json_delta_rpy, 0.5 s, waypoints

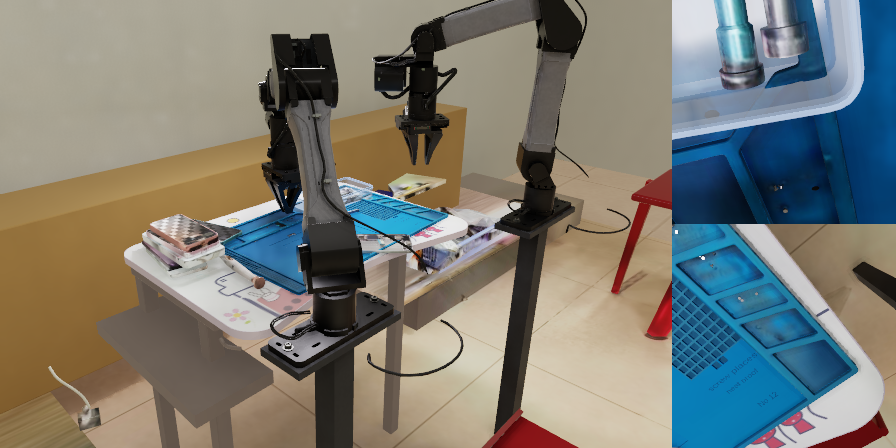R 203 -155 127, -1 -1 -100, -62 -79 1, 26. L 371 80 36, -1 1 -100, -98 21 2, 10. Camera -497 808 473, 65 -65 -39, -71 -70 0

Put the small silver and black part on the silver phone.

{"right": {"position": {"x": 0.1, "y": 0.5, "z": 0.0}, "rotation": {"roll": 0.0, "pitch": -0.1, "yaw": 0.2}}, "left": {"position": {"x": -1.4, "y": 0.3, "z": 13.3}, "rotation": {"roll": -0.1, "pitch": -0.8, "yaw": 0.1}, "grip": 0.00}}
